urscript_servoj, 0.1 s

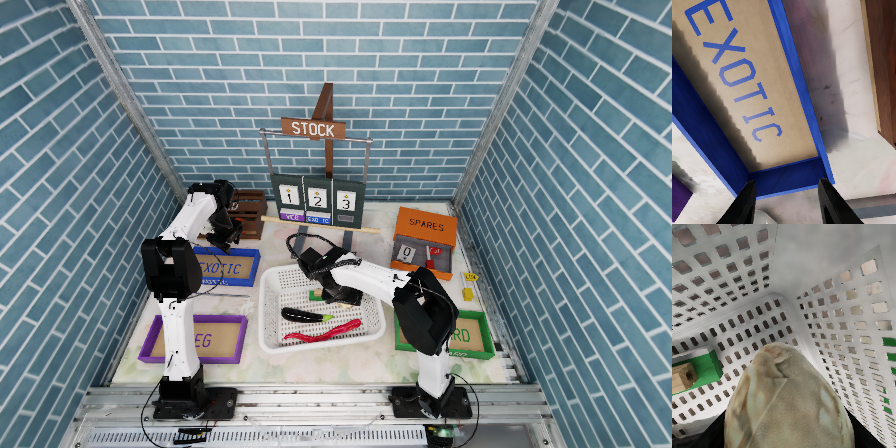R joints 47 109 81 -65 19 63, 269 -92 84, 21 -26 -94, -27 -94 20, 69. L joints -1 132 122 -82 0 -69, 442 293 102, -2 0 -100, 93 -38 -2, 45. Camera -126 -51 893, 64 -1 -76, -1 -100 1
servoj([0.8284, 1.9004, 1.4149, -1.1386, 0.3378, 1.0914]) # right
rq_move(65) # right
servoj([-0.0184, 2.2988, 2.1308, -1.4244, 0.0027, -1.2096]) # left
rq_move(132) # left

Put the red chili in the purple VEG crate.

servoj([0.8198, 1.7388, 1.4262, -1.2834, 0.3162, 1.1306]) # right
rq_move(79) # right
servoj([-0.0636, 2.2215, 2.0621, -1.4258, 0.0276, -1.0617]) # left
rq_move(133) # left
